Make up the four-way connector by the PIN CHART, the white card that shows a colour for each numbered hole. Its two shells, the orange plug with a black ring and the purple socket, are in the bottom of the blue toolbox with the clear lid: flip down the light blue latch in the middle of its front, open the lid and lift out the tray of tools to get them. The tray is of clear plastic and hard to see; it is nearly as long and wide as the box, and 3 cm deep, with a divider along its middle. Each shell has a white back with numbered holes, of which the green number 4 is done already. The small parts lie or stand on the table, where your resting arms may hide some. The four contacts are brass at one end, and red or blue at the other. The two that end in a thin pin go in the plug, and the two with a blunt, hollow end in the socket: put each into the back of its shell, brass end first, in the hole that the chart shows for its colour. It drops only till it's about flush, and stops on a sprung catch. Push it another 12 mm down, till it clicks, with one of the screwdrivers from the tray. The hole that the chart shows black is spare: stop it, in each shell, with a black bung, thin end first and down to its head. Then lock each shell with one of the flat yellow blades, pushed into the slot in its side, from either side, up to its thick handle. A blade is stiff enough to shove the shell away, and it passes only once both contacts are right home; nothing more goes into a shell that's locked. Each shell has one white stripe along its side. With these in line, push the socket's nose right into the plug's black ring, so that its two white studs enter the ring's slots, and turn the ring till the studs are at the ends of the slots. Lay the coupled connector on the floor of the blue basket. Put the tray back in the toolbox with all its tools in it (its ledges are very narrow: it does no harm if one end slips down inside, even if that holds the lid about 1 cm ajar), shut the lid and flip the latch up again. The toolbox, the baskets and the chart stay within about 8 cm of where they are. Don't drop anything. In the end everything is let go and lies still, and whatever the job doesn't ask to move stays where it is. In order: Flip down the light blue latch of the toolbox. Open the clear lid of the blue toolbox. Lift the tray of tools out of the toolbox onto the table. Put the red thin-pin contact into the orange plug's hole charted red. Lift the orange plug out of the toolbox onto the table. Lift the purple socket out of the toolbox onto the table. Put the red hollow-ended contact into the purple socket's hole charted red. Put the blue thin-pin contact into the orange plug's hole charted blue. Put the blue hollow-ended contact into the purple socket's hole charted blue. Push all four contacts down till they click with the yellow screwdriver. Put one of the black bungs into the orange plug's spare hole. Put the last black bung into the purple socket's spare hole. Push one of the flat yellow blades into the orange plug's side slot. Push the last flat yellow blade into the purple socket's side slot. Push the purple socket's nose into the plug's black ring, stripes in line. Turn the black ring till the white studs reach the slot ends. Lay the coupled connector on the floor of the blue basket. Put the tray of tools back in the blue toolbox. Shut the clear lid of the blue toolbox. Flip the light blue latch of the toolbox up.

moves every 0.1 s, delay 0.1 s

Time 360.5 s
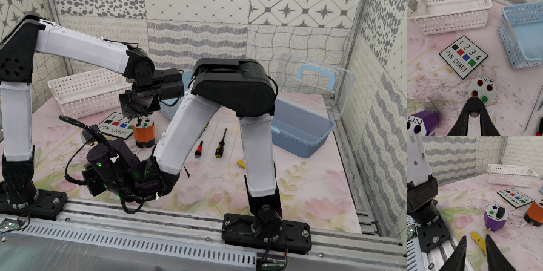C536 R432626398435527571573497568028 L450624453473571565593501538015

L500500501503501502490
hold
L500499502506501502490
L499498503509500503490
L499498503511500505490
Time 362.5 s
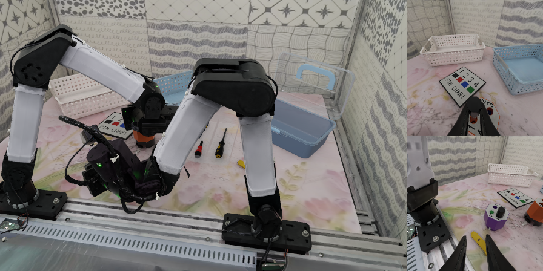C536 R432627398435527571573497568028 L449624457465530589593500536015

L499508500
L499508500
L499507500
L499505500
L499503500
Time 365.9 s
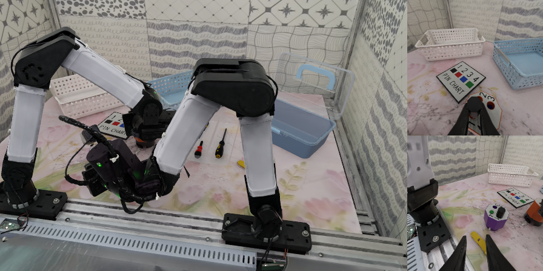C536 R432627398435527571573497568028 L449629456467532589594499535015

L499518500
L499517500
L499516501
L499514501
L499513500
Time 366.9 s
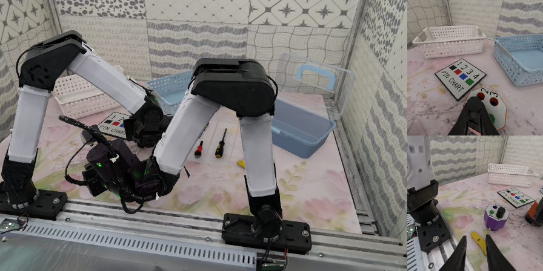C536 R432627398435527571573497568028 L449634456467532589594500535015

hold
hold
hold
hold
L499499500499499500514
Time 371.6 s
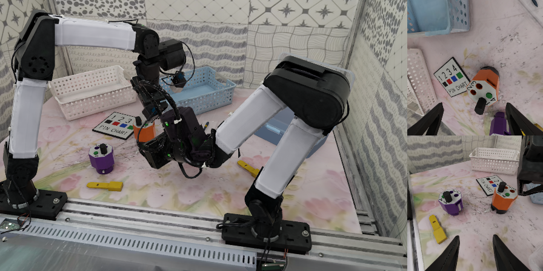C536 R466631420434542562568498573047 L458626461486594532544535417085

R526512506497493495500 L502503501492510502500
R524513502496491495500 L503503501491511501500
R526514501496490495500 L502504500491512501500
R536516505496492495500 L501505500489513502500
R526514501496492496500 L502504501492510501500
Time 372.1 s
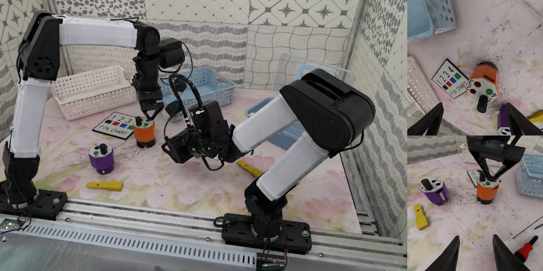C536 R481633427435546561568498573047 L456627460485596523530527409085

R524514496496490496500 L502505499491511501500
R527514496496490497500 L500506498491512502500
R536515498496492497500 L500506498490514502500
R525513495496491497500 L501505499492511501500
R522513490496490498500 L501506498491511501500
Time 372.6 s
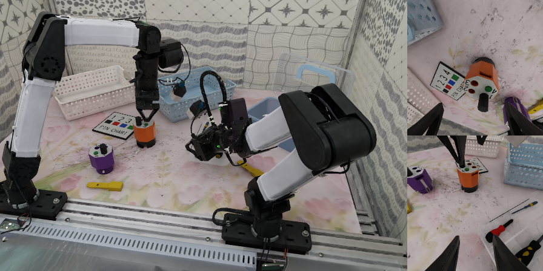C536 R496637431437550559568498573047 L455629460483597515516518403085

R525513490497490499500 L501506498491512501500
R535512493497493500500 L500507498490513502500
R524510491498492500500 L500506499491511501500
R521511488498491501500 L500506499491511501500
R523510488498491502500 L499506498491511501500
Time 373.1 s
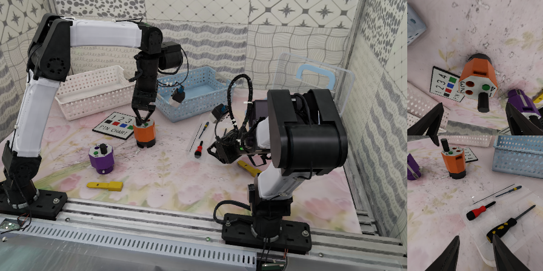C536 R508641431438553558567498574047 L453631459481598508503509400085

R533510491499494502500 L499507498490513502500
R522504492500493503500 L500506498492510501500
R520502490502493504500 L501504499494507500500
R523502488503494505500 L502503498496503499500
R530504487503497505500 L503502499497501498500
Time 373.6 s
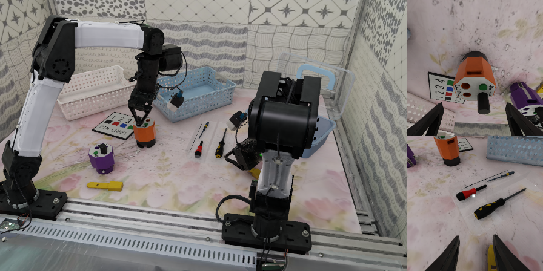C536 R522645429439555557568499573047 L452632459479598503491501400085

R521501488503496505500 L503502500
R513498486504495505500 L503502500
R509496485504496506500 L503502501
R509496485503498507500 L503501501
R507495487503499507500 L502501500
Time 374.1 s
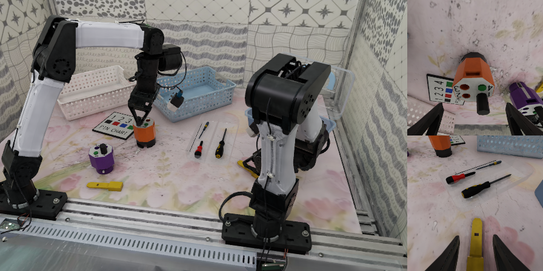C536 R535648425441554560570497571047 L453633459480598501490499400085

R503494489503498507500
R501494491503499507500
R500494492502499508500
R500494493502500508500
R501493494501500508500
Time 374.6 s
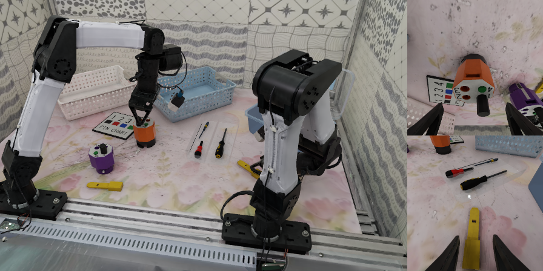C536 R539649422441552562570496571047 L453633459481598500490498400085

R501493494501501508500
R499493495501501508500
R496493496501500509500
R494493497500500509500
R494492499500500509500
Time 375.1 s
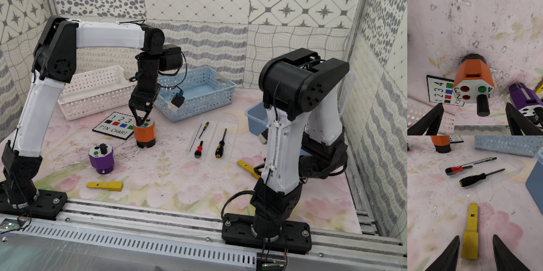C536 R541649421441552562570495571047 L453633459481598500490498400085

R495492499500501508500
R495492499500501508500
R495494499500501508500
R496496499499501506500
R497497499499501504500
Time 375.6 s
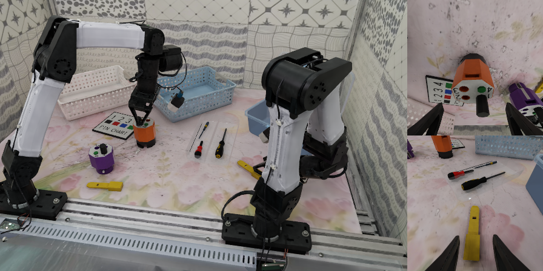C536 R540648421438548562570498571047 L453633458480598500490498400085

R499498500
hold
hold
hold
R501509498500503499500 L500505501501499500500
R502518496500506499500 L500512502501498500500
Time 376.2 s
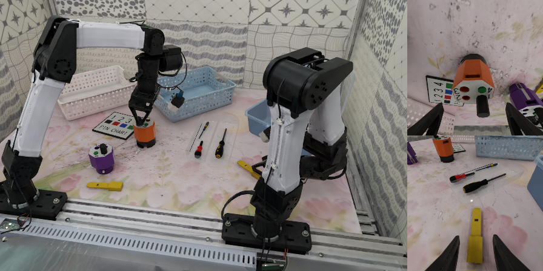C536 R539647421438547563571500571047 L453633459480598500490498400085

R501523495500506499500 L500518502
R500522497500505499500 L502520503
R502515500501503498500 L503515504501498499500
R502512501 L503513504
R501511500 L503513504
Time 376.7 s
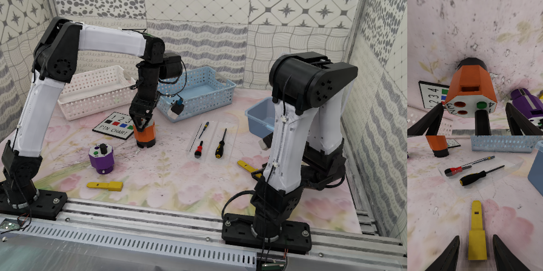C536 R540653420442547566575499566047 L453639458480598500491499400085

R499511499 L501515502
R498510499 L501515502
R498507499500500500494 L501515502
R498505499500500500494 L501515502
R497504498 L500516501
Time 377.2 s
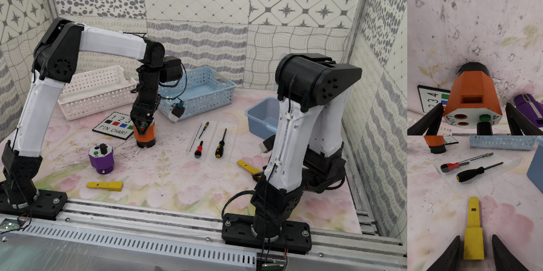C536 R540655420443547567575499566042 L453642459481598501491499400085

R497504498 L500513501
R497503498499500501469 L500511501499498501492
R497503498499500501469 L500508502500498501492
R498502499500500500484 L500508501
R498501499500500500488 L499507501
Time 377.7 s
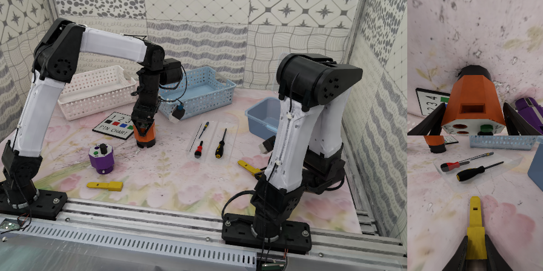C536 R540656420443547567576499566023 L453644459482598501492500400078

R499501499499500500489 L499507500
R499501499499500500489 L499506500
L499504500499499501472
L499502500499500501472
L500500500500500500484
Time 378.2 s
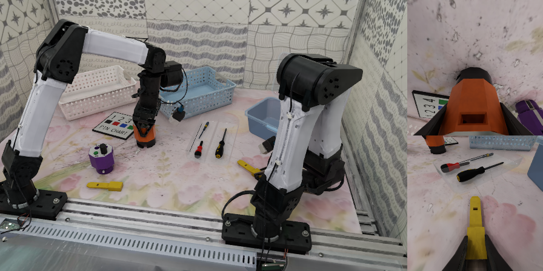C536 R540656420443546567576499565023 L453646459481598500493499400064

L500500500500500500486
L500500500500500500486
L500500500500500500486
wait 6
R500494499 L499489500
R501487499501500501490 L499477500
R500480500 L498477500500493500490
R501476501501499501490 L499479500501486499490
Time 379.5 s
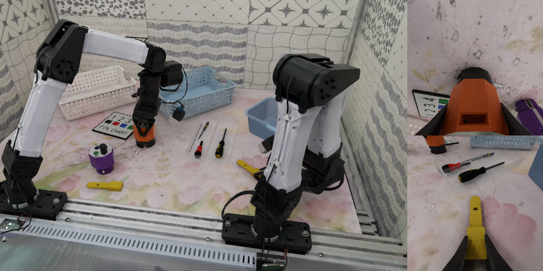C536 R539654419442547567576501565023 L453644459480598500494499400064

R503480503 L498485498501480499490
R503487503 L497488496500476499490
R502493502 L498488497500474499490
R502495503 L500488498501472498490
R504495504503500499490 L500488498501471498490
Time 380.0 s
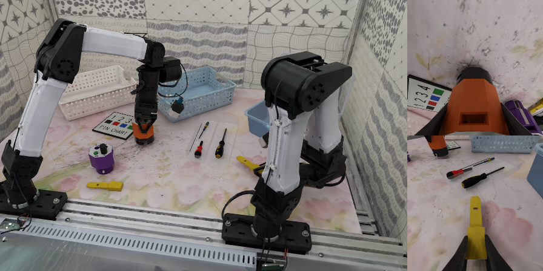C536 R539650418441548566576503565023 L452643459481598496521500402064

R505495505504500499490 L500489497501471498490
R505495505504500499490 L501489497500471498490
R504496504503500499490 L501489498500471498490
R502497503 L502489498500471498490
R500497502 L502489498500471498490
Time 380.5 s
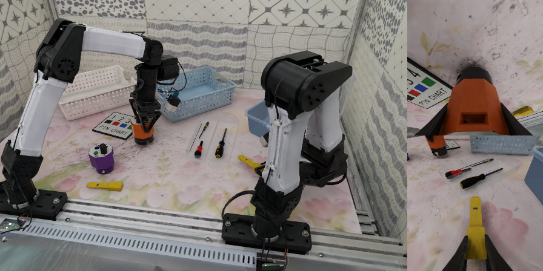C536 R540650419442548566575500566023 L452642459484598491554501416064

R500497501 L502489498500472499490
R500498501 L502489498500472499490
R500498501 L502489498500472499490
L502489498500472499490
L502489498500472499490
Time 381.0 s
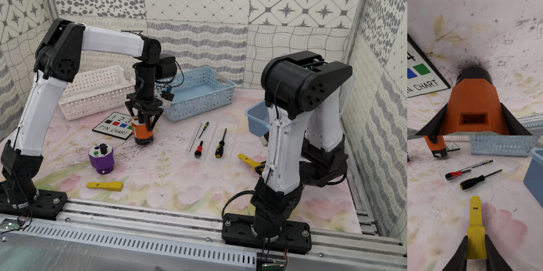C536 R540649419442547567575500566023 L452642459488598487577501436064

L502489498500473499490
L502489498500473499490
L502489498500474498490
R496493502501500501490 L502489498500473498490
R492486505503500502490 L502489498500472498490
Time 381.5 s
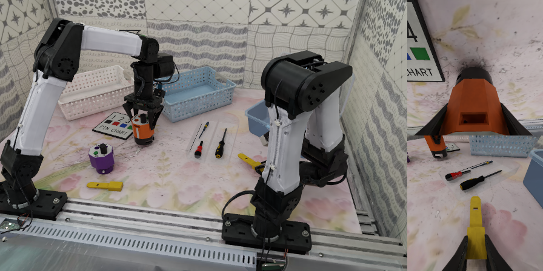C536 R540649420442546567576500566023 L452643459492598483594502467064

R490482506504500503490 L502489498501471498490
R487482505503499505490 L502488499501471498490
R483484502501499507490 L503486499501471498490
R481484501501499508490 L503484500502471497490
R472480499502498509490 L503483500502471497490
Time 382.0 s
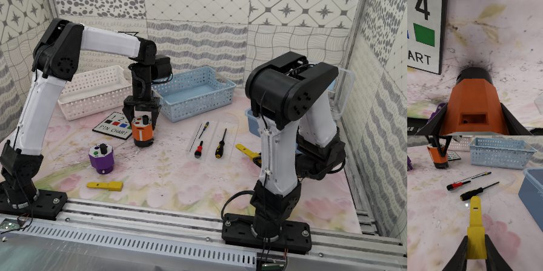C536 R537642422441542569575496566023 L452644459496598479600504497064

R464478498503498511490 L503482500502471496490
R471484498502499509490 L504479501503479496490
R470490501499498508490 L504479502503482496490
R467495504496498507490 L504480501503483496490
R461498505495496506490 L503480500503484496490
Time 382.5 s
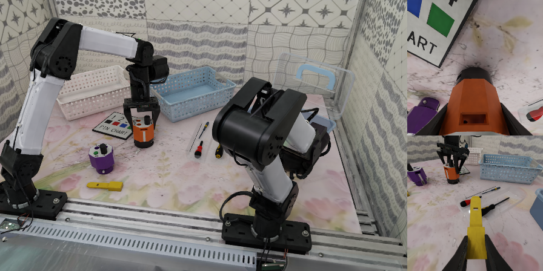C536 R522635420432533565569501572023 L452645459500598478596506527064

R467498515494502500490 L502481501503485496490
R473498526491507497490 L502482502503487496490
R474499532490511494490 L502482503503489496490
R476498535494518493490 L502487503504492496490
R477495538498523493490 L502491503504495496490
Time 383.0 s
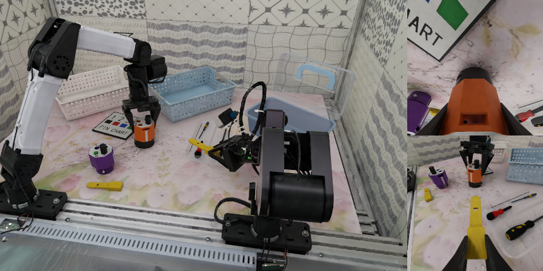C536 R503637420425543551560510580023 L452645458504597477591506541064

R477488541504526494490 L501496503504497497490
R476482541508529496490 L502498504504498497490
R474478540510530498490 L502500504504499498490
R472475537512530500490 L502503504504500498490
R471474533514530502490 L502502504504500498490
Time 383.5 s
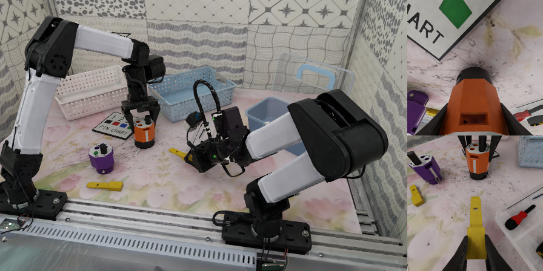C536 R487642422439558554570506571023 L452645458506597478590504543064

R470476527514530504490 L502502504503500498490
R473477522514528505490 L502502504503500499490
R475478520514527507490 L502502504503500499490
R478477519514526508490 L502502504503500499490
R482478518513522509490 L502502504503500499490
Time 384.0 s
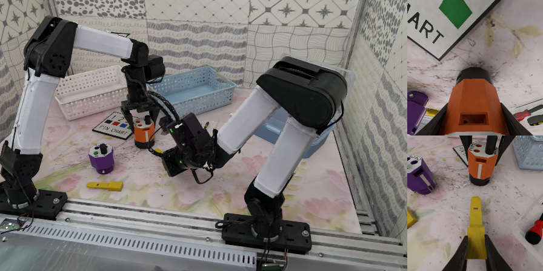C536 R473645422454559567581497559023 L452645458507597478590503543064

R487477522512519509490 L502502504503500499490
R490477526511515509490 L502502504503500499490
R489477526510512509490 L502502504503500499490
R492478521509509509490 L502502504503500499490
R493479520509508508490 L502502504503500499490
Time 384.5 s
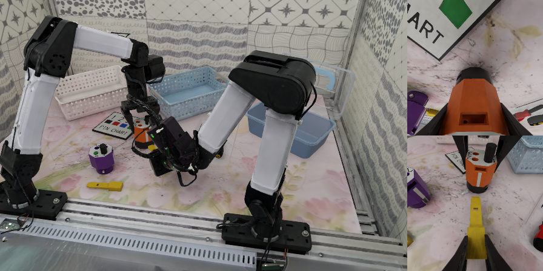C536 R469644425460556573586495551023 L452645458507597478590503543064

R495480520508508508490 L502502504503500499490
R494480522508508507490 L502502504503500499490
R494480522508507507490 L502502504503500499490
R494480521508506507490 L502502504503500499490
R494482519508506507490 L502502504503500499490
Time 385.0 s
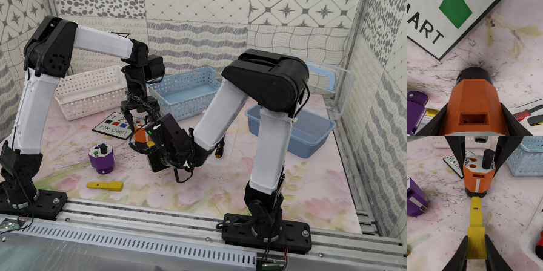C536 R468644428461555574587496549023 L452645458507597478590503543064

R494482515508505507490 L502502504503500499490
R494482512508504506490 L502502504503500499490
R495481512508504506490 L502502504503500499490
R496481511507504506490 L502502504503500499490
R496481511507504507490 L502502504503500499490
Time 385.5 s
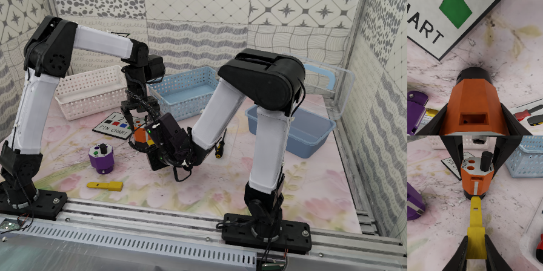C536 R467643430461554575588496548023 L452645458507597478590503543064

R497483511507504506490 L502502504503500499490
R498486509506504505490 L502502504503500499490
R499490507504503503490 L502502504503500499490
R499494504502502502490 L502502504503500499490
R500498501 L502502504503500499490
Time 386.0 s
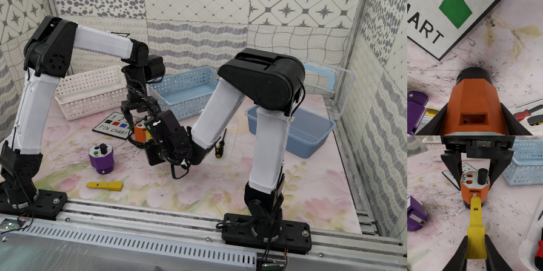C536 R466639433461548579589498545023 L452645458507597478590503543064

L502502504503500499490
R501502499 L502502504503500499490
R501502499 L502502504503500499490
R500502499 L502502504503500499490
R501502499 L502502504503500499490
R500502499 L502502504503500499490
R500502499 L502502504503500499490
R500502499 L502502504503500499490
R500502499 L502502504503500499490
R500502499 L502502504503500499490
R500502499 L502502504503500499490
L502502504503500499490
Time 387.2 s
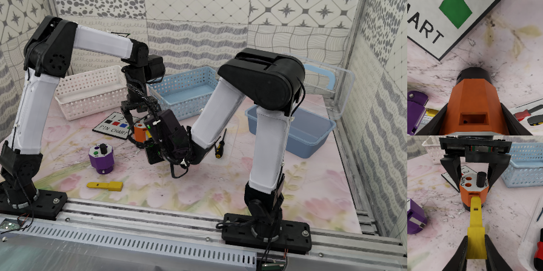C536 R466639433462547579590498545023 L452645458507597478590503543064

L502502504503500499490
L502502504503500499490
R497499502499500502490 L502502504503500499490
R494496504497500504490 L502502504503500499490
R494495506497500504490 L502502504503500499490
R494495506498500503490 L502502504503500499490
R496498503 L502502504503500499490
R497500500 L502502504503500499490
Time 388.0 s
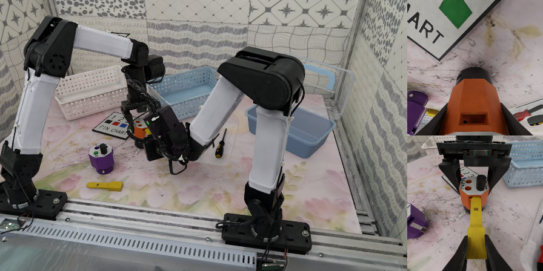C536 R465638435461548579590501544023 L452645458507597478590503543064

R498500500 L502502504503500499490
R498499500 L502502504503500499490
R498498500 L502502504503500499490
R498498500 L502502504503500499490
R499499500 L502502504503500499490
L502502504503500499490
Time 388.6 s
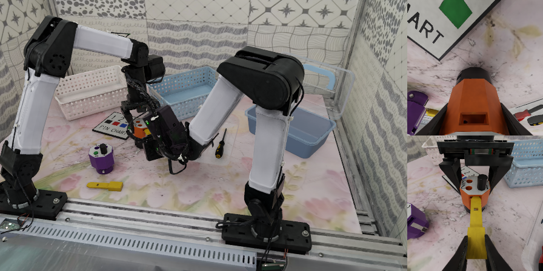C536 R464638435461549578590502544023 L452645458507597478590503543064

R498500503 L502502504503500499490
R496500507 L502502504503500499490
R494500512 L502502504503500499490
R493500515 L502502504503500499490
R492501517 L502502504503500499490
R491501519 L502502504503500499490
R492501519 L502502504503500499490
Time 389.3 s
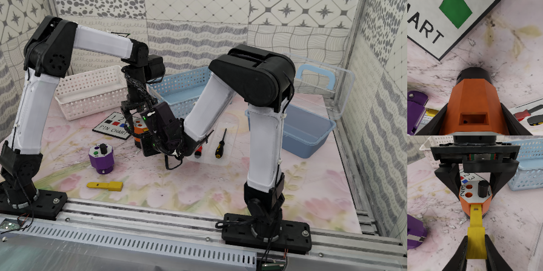C536 R462638440461549578590503543023 L452645458507597478590503544064

R493501517 L502502504503500499490
R494502514 L502502504503500499490
R496502509 L502502504503500499490
R497501508 L502502504503500499490
R498501508 L502502504503500499490
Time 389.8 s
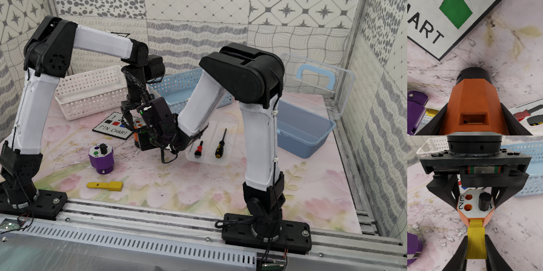C536 R459638445460548578590503543023 L452645458507597478590503544064

R497501509 L502502504503500499490
R497502509 L502502504503500499490
R496502510 L502502504503500499490
R497502507 L502502504503500499490
R499501504 L502502504503500499490
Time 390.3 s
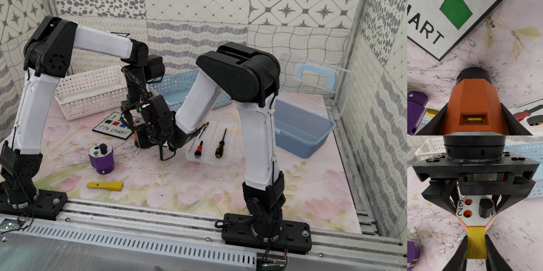C536 R457639448460548578590503544023 L452645459507597479590503544064

R500501503 L503502502503501499490
R501501503 L503502502503501499490
R501501503 L504502502503501499490
R501501503 L503502503503501499490
R501501503 L503502503503501499490
R501502502 L503502503503501499490
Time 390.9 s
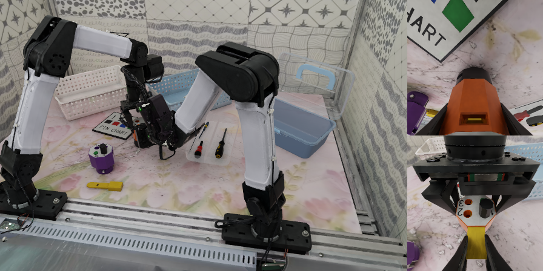C536 R457639449460548578590503544023 L451645459507597479589503545064

R501501502 L504502502503501499490
L503502502503501499490
L503502502
L503502502
R502501499 L503502502503501499522
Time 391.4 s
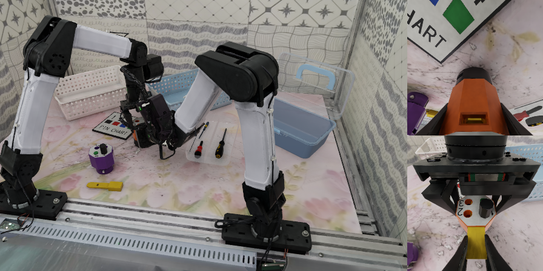C536 R457639449460548578589502545023 L451645459507598479589503545064

R502502497 L503502501502501499522
R502501497500500500516 L503501501502501499517
R502501496500500500516 L502498500
R502501496500500500512 L501497499
R501501495 L500497498
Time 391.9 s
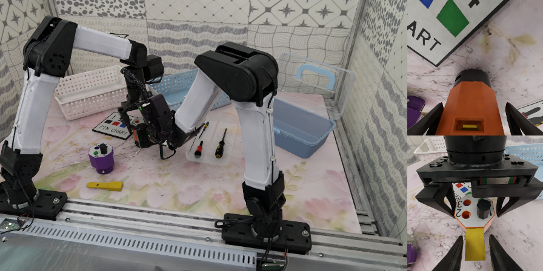C536 R457639449460549578590502544038 L452647460509598481589501545084

R501501495 L500497498
R501501495 L499497499
R501501495 L499497499
R501500496 L499497499
R505493491 L499498499
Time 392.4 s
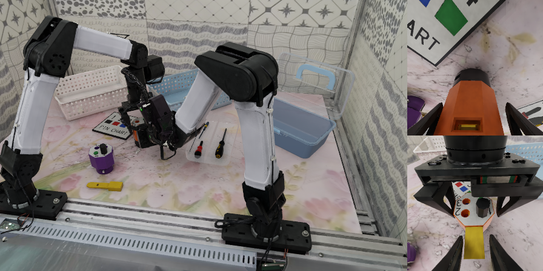C536 R458640449461549578590502544038 L452647460508598481590501544084

R507486485 L499498499
R510479479 L499498499
R510474477 L499498499
R503482474500494500500 L500487500
R496493471499487497500 L500476500
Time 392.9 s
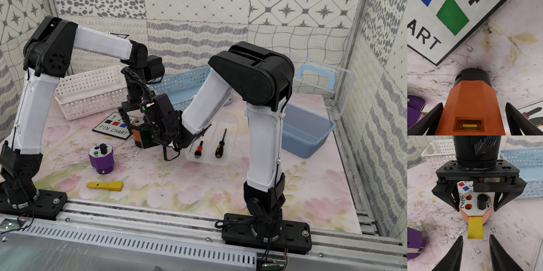C536 R460634443458547578589502546038 L452647460508598480590502544084

R488504469497480495500 L501465501
R481508468497476494500 L502459502
R476508468497473495500 L501469501
R474508468498472495500 L499481499
R473509467498471496510 L498493498
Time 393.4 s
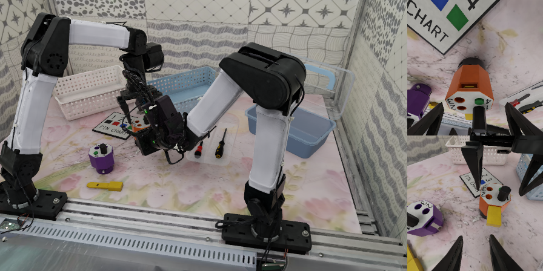C536 R456635434446551567577500563038 L452637460508598481590501544084

R473512466498470495510 L499496499
R474515466498470495506 L501496501
R474517465498469495500 L502496502
R474515465498469497500 L502496502
R473511465498469498500 L502497502
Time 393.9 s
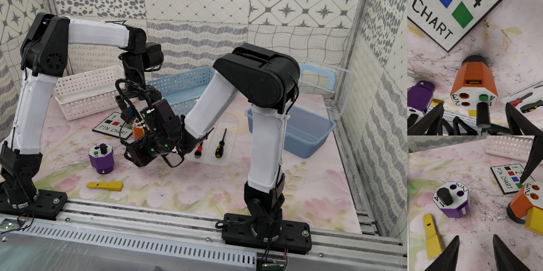C536 R448642423430557543551498586048 L452636460507598480590502544084

R474508466499471499500 L501498501
R475504469499473501500 L501499501
R479503472499476501500
R484503475499480501500
R487501478500483501500
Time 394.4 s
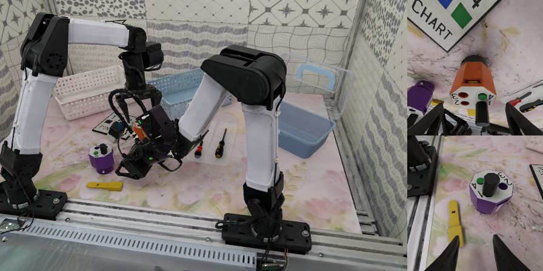C536 R443646414422559521526499597048 L452636460507598480590502544084

R488500481499485501500
R489500483499487501500
R490501484499488501500
R492502484499489501500
R492502484499489501500
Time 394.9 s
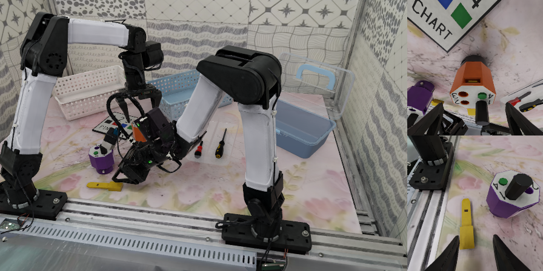C536 R441647410421559513515498599048 L452635460508598480590502544084

R492500488499491501500
R493498490499493502500
R493497492499494502500
R493496493499495502500
R493497494499496501500
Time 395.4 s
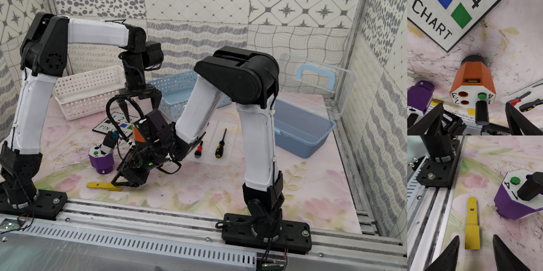C536 R441648408420559509510498600048 L452635460508598481590502544084

R494497494499496501500
R495497495499497501500
R497498497
R499500498
hold
